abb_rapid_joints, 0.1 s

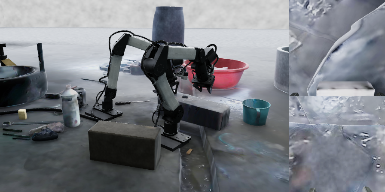R joints -11 61 54 -52 -8 -16, 265 -258 180, 53 4 -85, 11 -99 2, 47. L joints -39 102 82 -53 -1 -3, 310 -17 124, 23 -16 -96, -59 -81 0, 77. Camera -885 -864 558, 71 64 -31, 67 -74 0
T_ROB_R: MoveAbsJ [-10.8,60.7,53.9,-52.4,-8.2,-15.5], vmax, fine, tool0;
T_ROB_R: g_MoveTo 47.5;
T_ROB_L: MoveAbsJ [-38.7,102.2,82.4,-53.5,-1.0,-3.0], vmax, fine, tool0;
T_ROB_L: g_MoveTo 77.4;

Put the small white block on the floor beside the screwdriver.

T_ROB_R: g_MoveTo 48.2;
T_ROB_L: MoveAbsJ [-39.5,103.7,82.5,-54.4,-1.4,-4.2], vmax, fine, tool0;
T_ROB_L: g_MoveTo 76.1;
